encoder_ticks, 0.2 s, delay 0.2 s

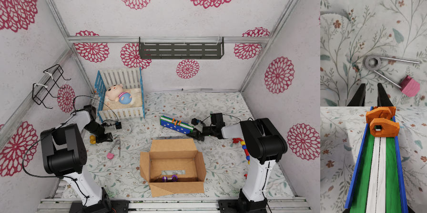R joints 8 119 54 12 -50 -48, 391 -119 16, 28 81 -51, 95 -30 5, 43. L joints 16 109 74 -58 19 89, 329 340 52, 4 -33 -94, -96 -29 6, 19. Camera -57 52 803, 64 1 -77, -1 -100 -1
2135,3398,2657,2183,1481,1498,43,2233,3292,2886,1388,2267,3059,19

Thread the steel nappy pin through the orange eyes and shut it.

2152,3463,2792,1905,1376,1290,32,2254,3348,2950,1313,2332,3262,19
